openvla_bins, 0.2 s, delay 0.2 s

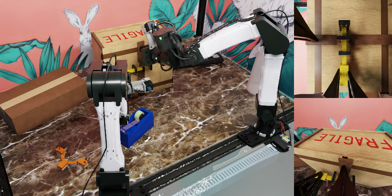R -18 -178 1145, -57 -27 78, 81 -36 46, 0. L -89 -92 1160, 4 -62 79, 0 79 62, 17. Camera 797, 0 -78 -62

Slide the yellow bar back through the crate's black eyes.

128 128 128 128 128 128 0 134 127 131 127 129 129 7
